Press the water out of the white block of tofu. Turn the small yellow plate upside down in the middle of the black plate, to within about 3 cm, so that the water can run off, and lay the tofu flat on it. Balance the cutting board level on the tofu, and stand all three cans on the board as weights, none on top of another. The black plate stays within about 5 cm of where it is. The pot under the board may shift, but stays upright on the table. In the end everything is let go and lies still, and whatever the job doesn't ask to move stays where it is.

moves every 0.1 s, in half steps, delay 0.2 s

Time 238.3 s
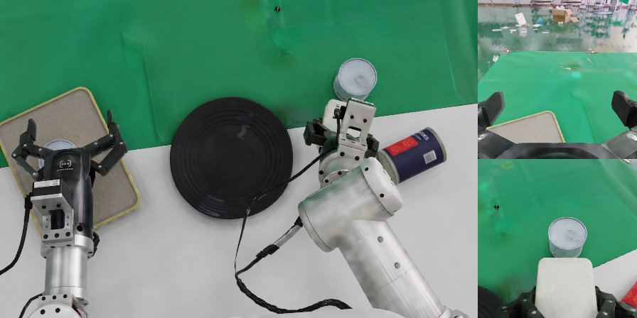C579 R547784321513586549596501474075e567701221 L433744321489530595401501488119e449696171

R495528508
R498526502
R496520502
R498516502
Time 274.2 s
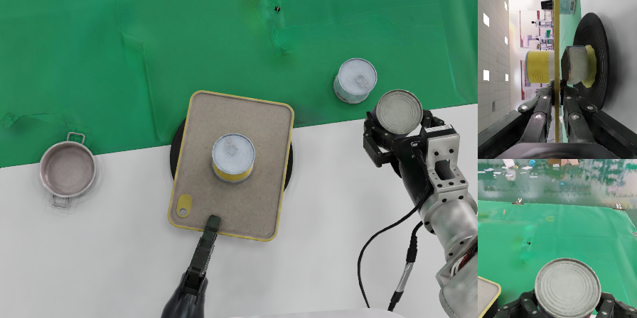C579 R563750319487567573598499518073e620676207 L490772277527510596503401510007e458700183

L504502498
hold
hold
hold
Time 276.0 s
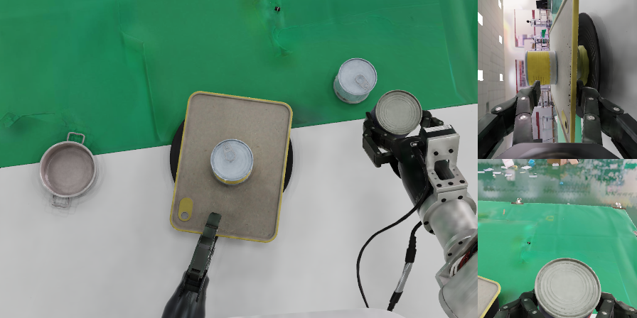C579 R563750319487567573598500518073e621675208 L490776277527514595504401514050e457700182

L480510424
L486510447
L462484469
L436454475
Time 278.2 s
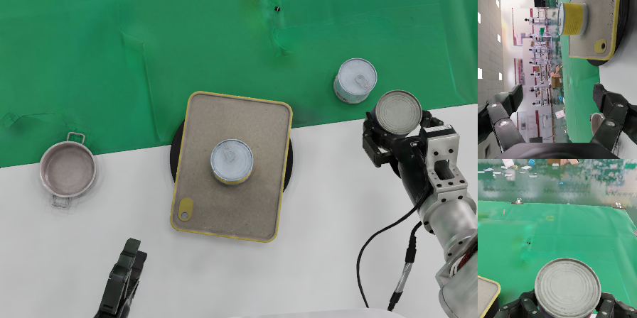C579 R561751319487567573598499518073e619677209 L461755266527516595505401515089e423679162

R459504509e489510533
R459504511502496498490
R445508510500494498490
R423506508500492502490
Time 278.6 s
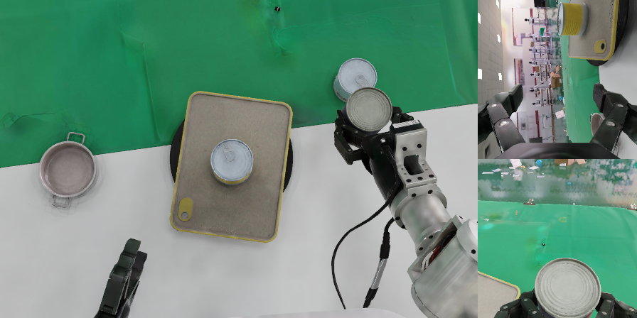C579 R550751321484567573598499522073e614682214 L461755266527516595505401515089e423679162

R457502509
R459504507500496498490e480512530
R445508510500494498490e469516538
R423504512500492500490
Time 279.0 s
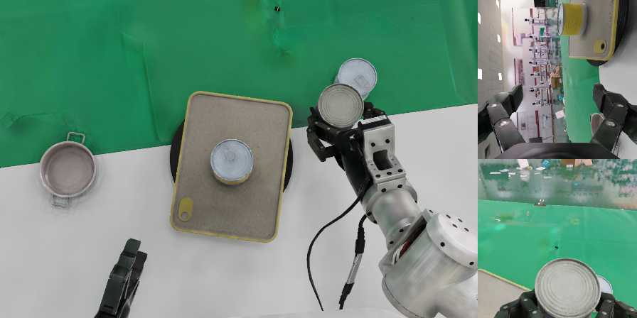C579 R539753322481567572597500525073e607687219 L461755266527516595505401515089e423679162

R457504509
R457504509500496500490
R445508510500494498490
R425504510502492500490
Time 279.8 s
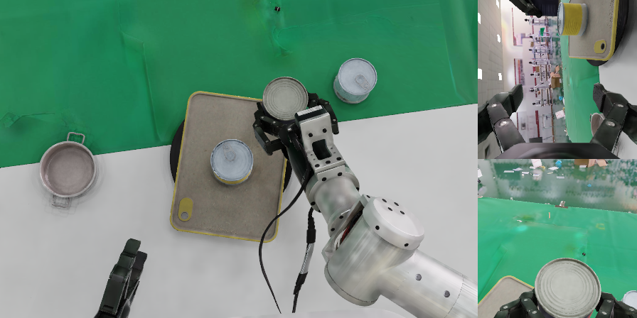C579 R516754326476567570595500533073e593694228 L461755266527516595505401515089e423679162

R457504509
R460510503500496498490
R448518500500494498490
R438514497500494500490
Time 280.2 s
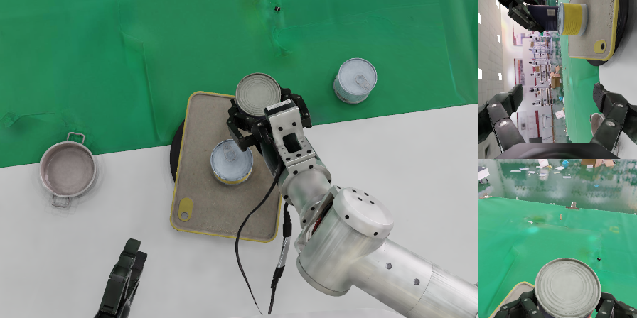C579 R506756327474567569593500536073e585696231 L461755266527516595505401515089e423679162

R458512501
R478518494500498500490
R493524489e492510475
R501526486e492510471
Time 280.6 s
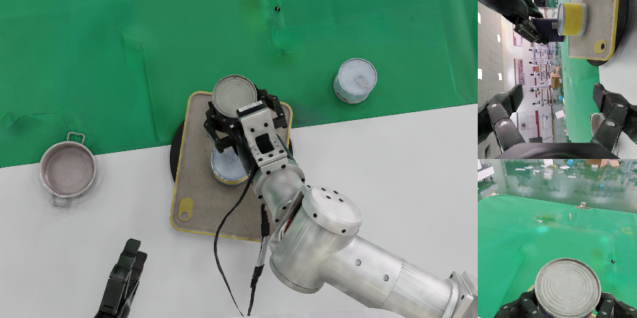C579 R496758327471566569592500539073e578697231 L461755266527516595505401515089e423679162

R501524486
R499518490
R497516492
R497516490
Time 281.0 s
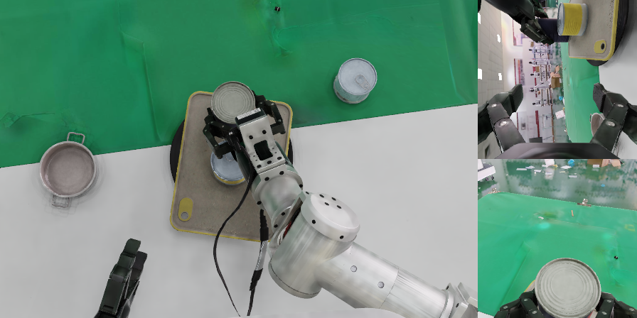C579 R496762325471567569592500539073e577698228 L461755266527516595505401515089e423679162

R497516490
R497514490
R497508492
R496506494
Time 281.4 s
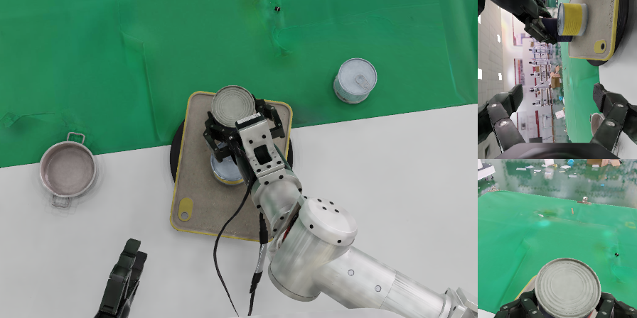C579 R496764324471566569592500539073e577699227 L461755266527516595505401515089e423679162

R496506494
R496506494
R496506494
R498506494
R498506494
R500504496
R500504496
R500504496
R500504496
R500502498
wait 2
R502502498500500500514
R502500500500498500514
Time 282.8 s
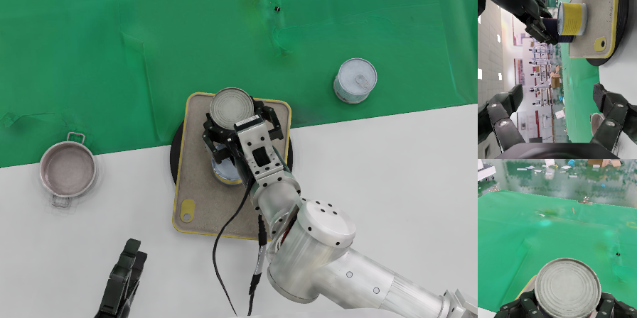C579 R496764324471566569592500539073e577699227 L461755266527516595505401515089e423679162

R505452492500500500512
R513402489
R530390502506506502520
R559406517506514500519
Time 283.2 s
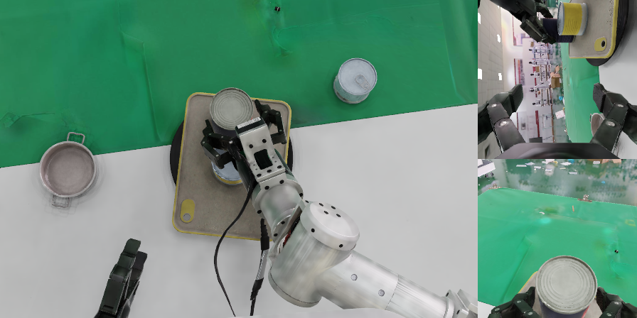C579 R496757320471568568592500539086e579699226 L461755266527516595505401515089e423679162

R570440524504518500514e509502485
R564462527506518502500e506504478
R570478524504518500500
R545486516502510500500
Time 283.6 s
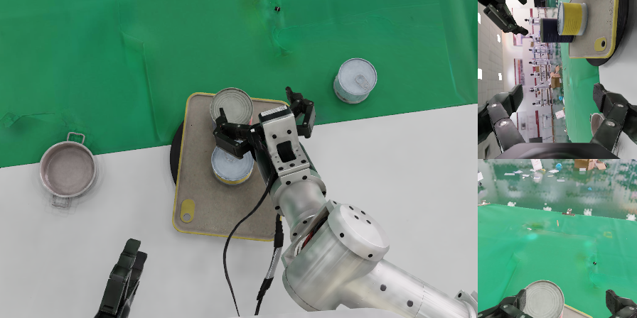C579 R509744324479565573596500528106e581698226 L461755266527516595505401515089e423679162

R549496520502512500500
R562506523502518500500e504504478
R574510526504520498500e504504472
R543510513502512500500
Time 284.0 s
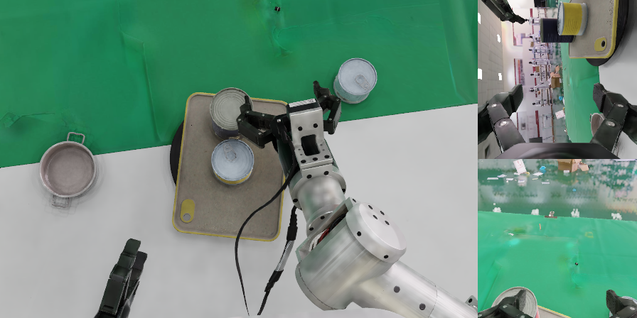C579 R520742328487564576598499518106e583698223 L461755266527516595505401515089e423679162

R541522513502510500500
R553534520502512500500
R565546519502514498500
R543526513502510498500
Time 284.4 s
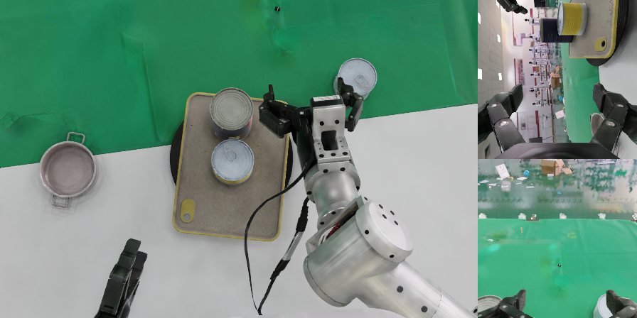C579 R529747331493563577600500509106e584699219 L461755266527516595505401515089e423679162

R536536507500508498500
R541544515502512500500
R549560514500512500500
R533538511500508500500
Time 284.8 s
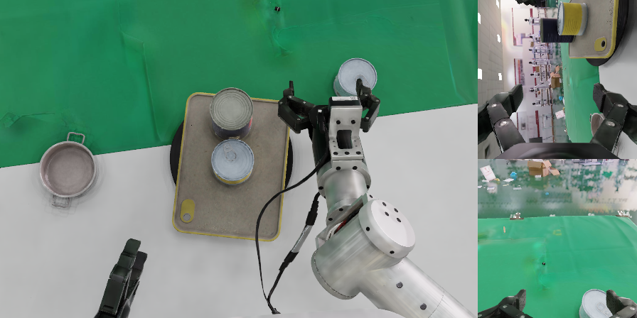C579 R538755334499562579600500501106e584699217 L461755266527516595505401515089e423679162

R535538509500508498500e489504489
R537546515502510498500e483506489
R543558509500510500500
R529540508500506500500
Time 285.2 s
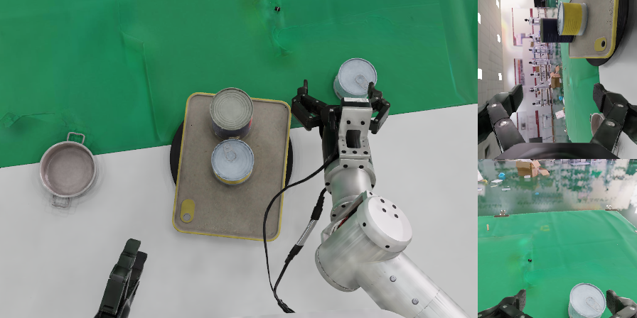C579 R545764337505561579600500494106e582700216 L461755266527516595505401515089e423679162

R529532508502506498500
R523528510502506500500
R524530506500506500500
R519520510
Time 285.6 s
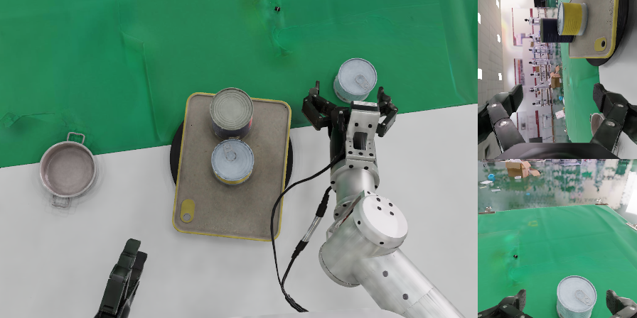C579 R550772338508561579599500490106e580700215 L461755266527516595505401515089e423679162

R515514509502504498500
R515508509
R509510507
R511508509500502500500
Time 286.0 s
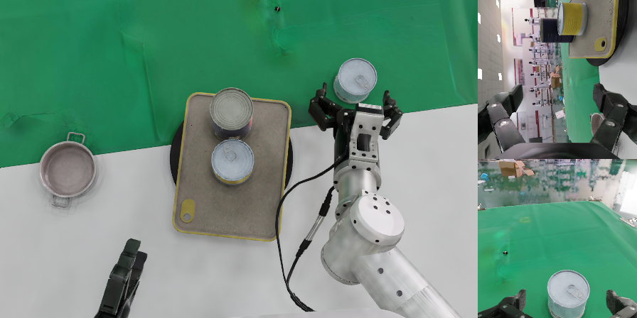C579 R553776339511560579599500487106e579700215 L461755266527516595505401515089e423679162

R513506509
R511506509502504500500
R509504507
R502500504
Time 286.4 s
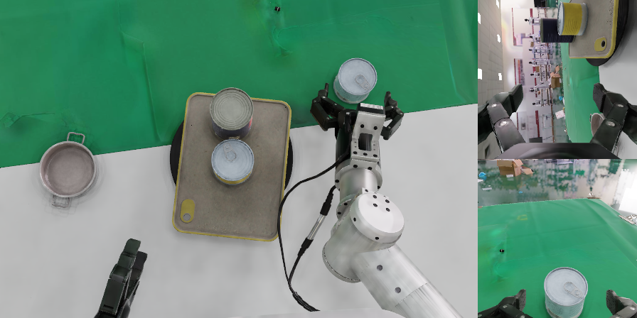C579 R555778340512560579599500485106e578701216 L461755266527516595505401515089e423679162

R502494506
R502494506
R502494506
R502494506
R502496506
R502498504
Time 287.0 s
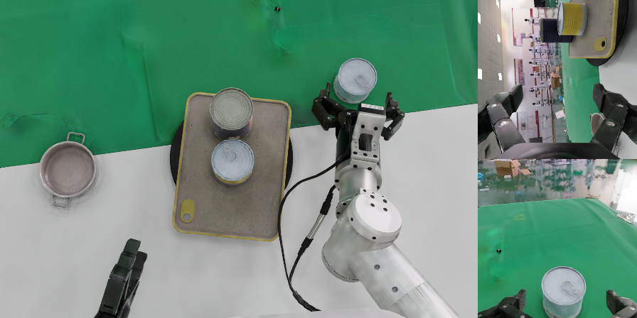C579 R555779340512560579599500485106e577701216 L461755266527516595505401515089e423679162

hold
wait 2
R503524516
R505548535
R507552535498500500482
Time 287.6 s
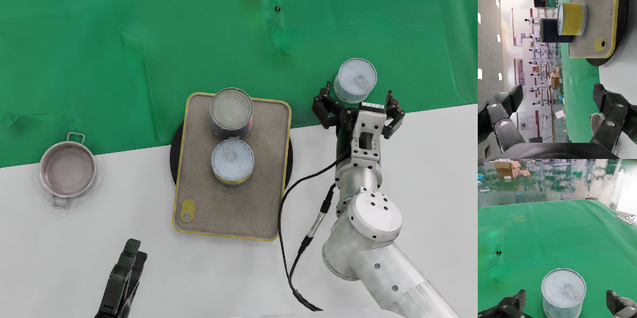C579 R556780342512560579599500485106e576701218 L461755266527516595505401515089e423679162

R508546531498500500482
R506534525500500500486
R505528518
R503516508498500500468
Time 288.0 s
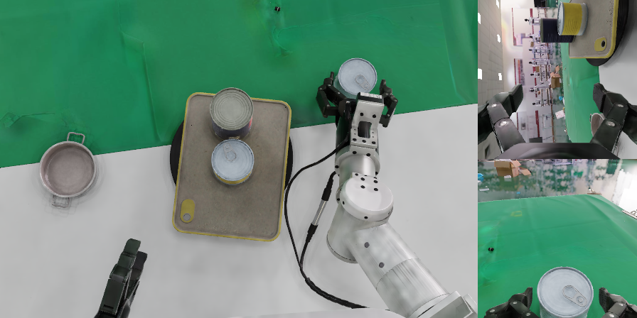C579 R557789348512560579599500485088e572700225 L461755266527516595505401515089e423679162

R500506502498500500469
R498500502500500500478
R498500502502500500485
R498500500500500500485
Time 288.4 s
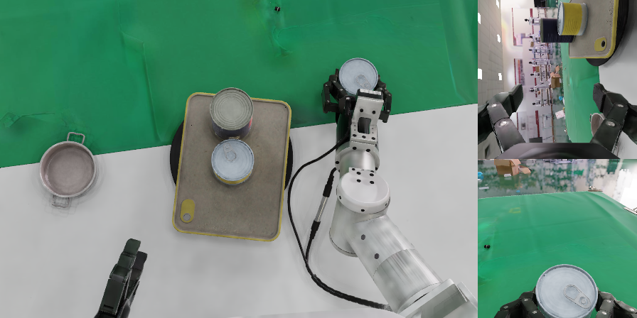C579 R557791349512560579599500485073e570699228 L461755266527516595505401515089e423679162

R498500500500500500485
R498478500
R498456498
R502422504
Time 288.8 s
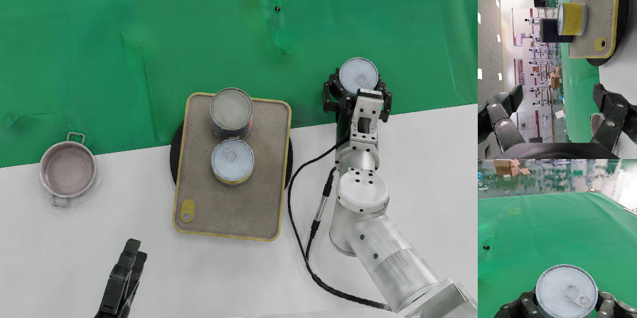C579 R557790349512561579599500485073e572699227 L461755266527516595505401515089e423679162

R502404506e545496486
R499396508e543494493
R495396508
R495436508
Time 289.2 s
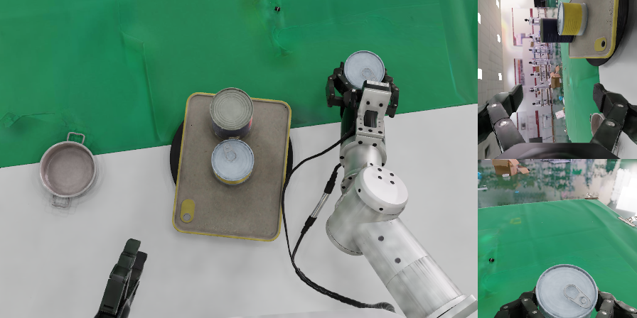C579 R558774348513561578599500485073e578699224 L461755266527516595505401515089e423679162

R497474508
R502496502
R502496502
R502496502
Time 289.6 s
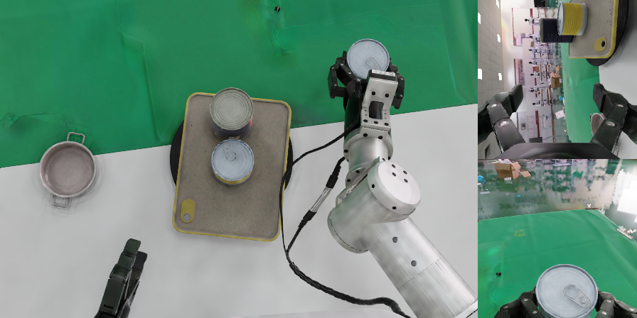C579 R557767349512560579599500485073e581699223 L461755266527516595505401515089e423679162

R502496502
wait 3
R481486480500492500490
R463472461500484500490
R454470450500482500490
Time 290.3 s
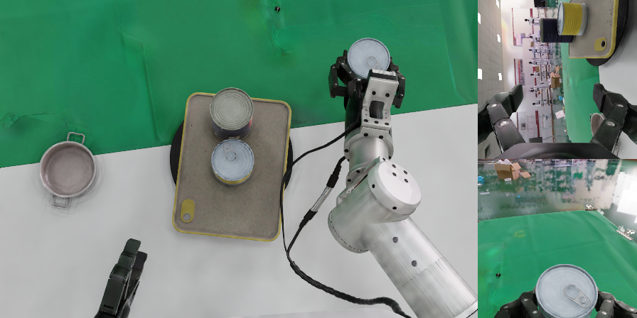C579 R556765348511560580599500487073e582699222 L461755266527516595505401515089e423679162

R470482468500490500490
R468480467500488500490
R461472459498484500490
R454470450498482502490
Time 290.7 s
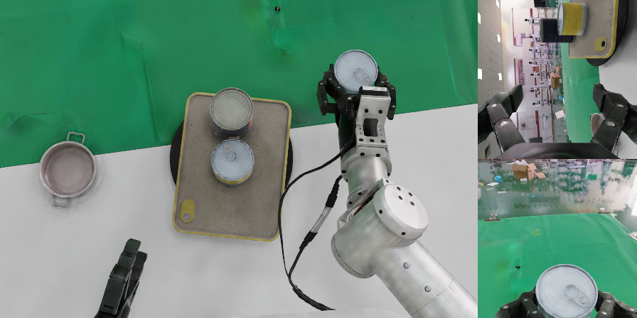C579 R549760340503560580600499497073e587698217 L461755266527516595505401515089e423679162

R470478470500488500490
R472482468500488500490
R461476457500484500490
R452472448500480500490
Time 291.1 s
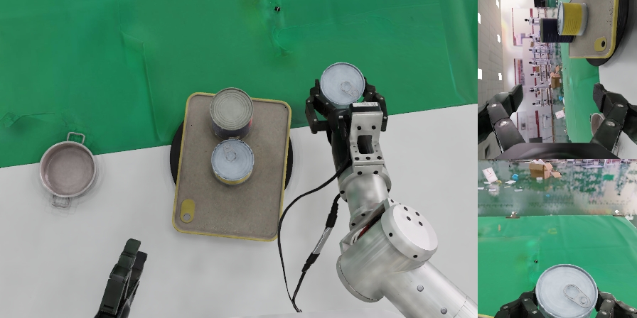C579 R542754333494560580600500507073e592696214 L461755266527516595505401515089e423679162

R468482467500488502490
R470486468500488502490
R459486455500484500490
R448482446500480500490
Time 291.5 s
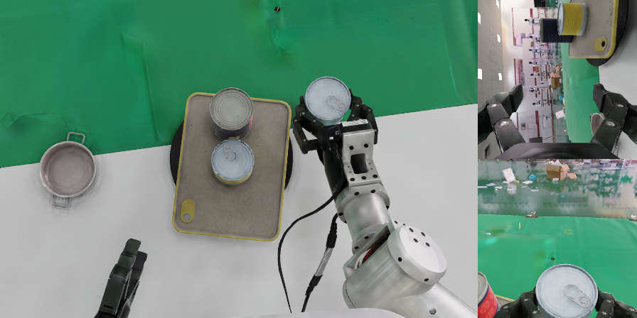C579 R535750325486560579598500518073e597695210 L461755266527516595505401515089e423679162

R467488465500486500490
R469494465500486500490
R458494453500482500490
R446494444498480502490
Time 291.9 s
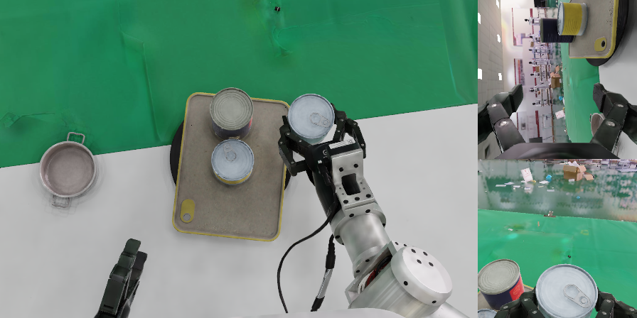C579 R527747316477560577596499529073e600693208 L461755266527516595505401515089e423679162

R467496465500488500490
R469500465500486500490
R458506453500482500490
R448508444500480500490
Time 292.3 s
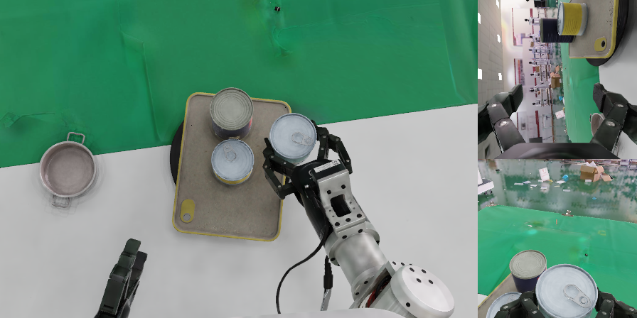C579 R519747308469560574592499539073e603691206 L461755266527516595505401515089e423679162

R467506463498486500490
R467508463498486502490
R457508456502482500490
R450516444500480500490
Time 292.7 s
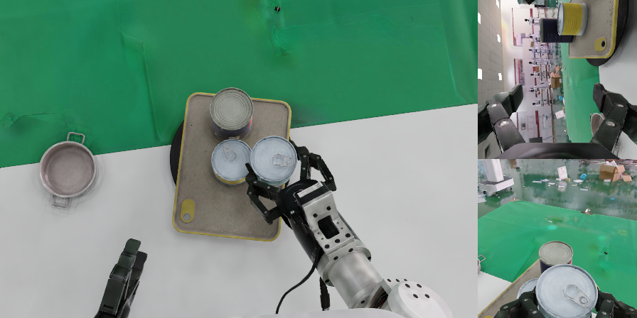C579 R511748299460560569587500550073e604690204 L461755266527516595505401515089e423679162

R471516462498488500490
R471514466500488500490
R459518457500482500490
R450524442498480500490
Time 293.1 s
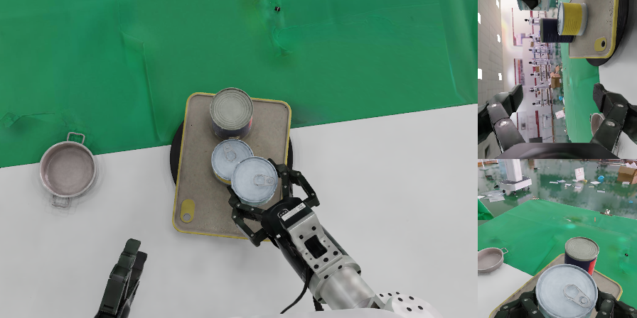C579 R503750291453559565581499559073e605689203 L461755266527516595505401515089e423679162

R471516466500488498490
R483534487500494500490
R486554495500494500490
R492562493
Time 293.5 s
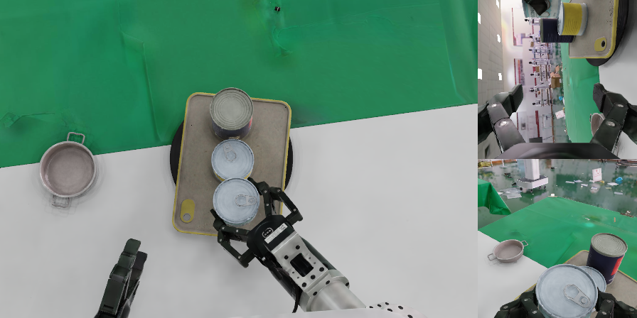C579 R496755283446559560574499567073e604690203 L461755266527516595505401515089e423679162

R494544498
R496536498
R498532502
R500528502
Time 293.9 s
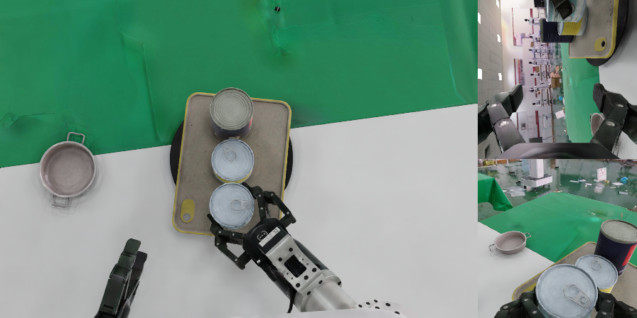C579 R495764282446560559573499568073e602691201 L461755266527516595505401515089e423679162

R500522502
R498518500
R498516500
R498514502
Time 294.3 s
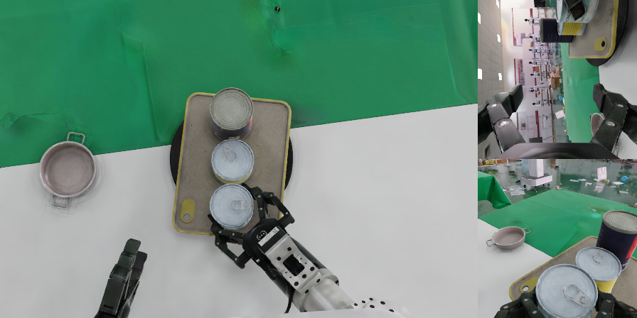C579 R495769283446560559573499568073e600692200 L461755266527516595505401515089e423679162

R498514502
R498512502
R498508500
hold
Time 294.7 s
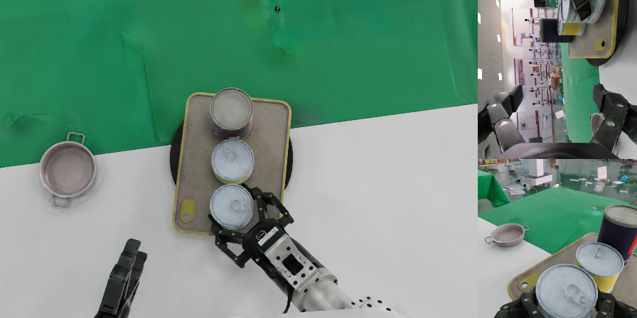C579 R495772283446560559573499568073e599693200 L461755266527516595505401515089e423679162

hold
hold
hold
R500498500500498502515
R500498500500498502515
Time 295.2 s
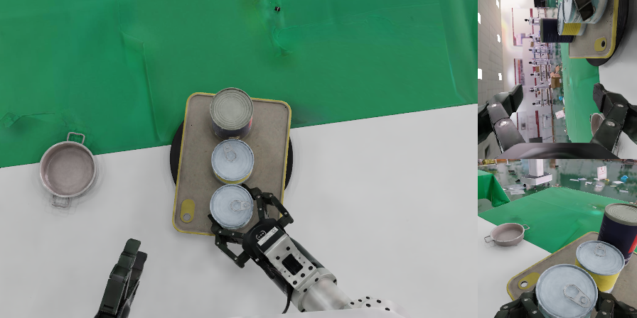C579 R495772283446560559573499568073e599693200 L461755266527516595505401515089e423679162

R515456493500500500512
R525414484
R543404495500498500533
R563418513500498500532
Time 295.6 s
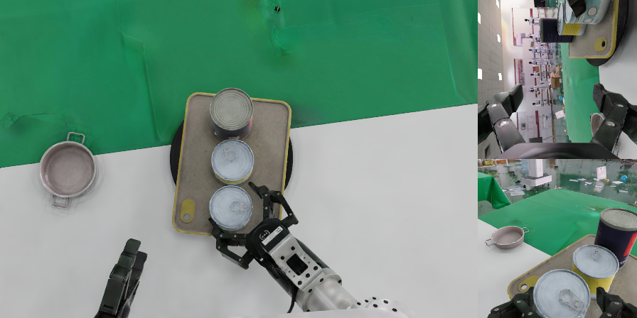C579 R498763282446560559574500568086e605689202 L461755266527516595505401515089e423679162

R578426532502498498523
R581430537502500500508
R550458526
R513486507
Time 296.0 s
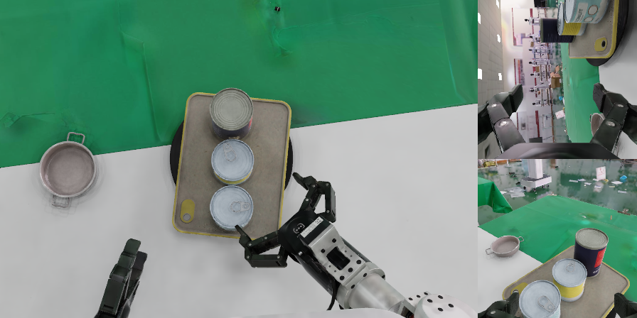C579 R513748286446560558574501568119e618679207 L461755266527516595505401515089e423679162

hold
hold
hold
hold
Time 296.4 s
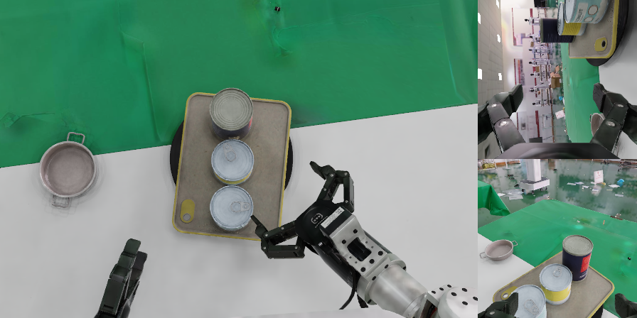C579 R514746288446560559573500568119e622674208 L461755266527516595505401515089e423679162

hold
hold
hold
hold
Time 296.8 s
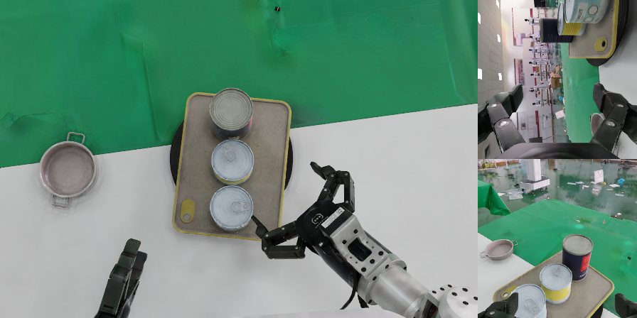C579 R514747288446560559573500568119e622674208 L461755266527516595505401515089e423679162

hold
hold
hold
hold
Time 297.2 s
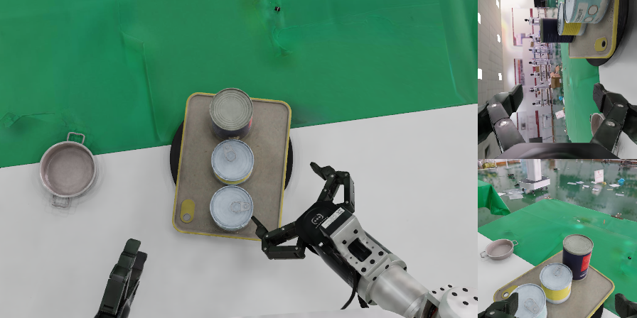C579 R514747287446560559573500568119e622674208 L461755266527516595505401515089e423679162

hold
hold
hold
hold
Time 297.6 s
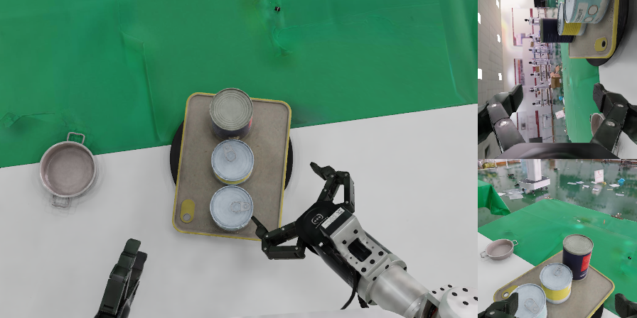C579 R514747287446560559573500568119e622674208 L461755266527516595505401515089e423679162

done
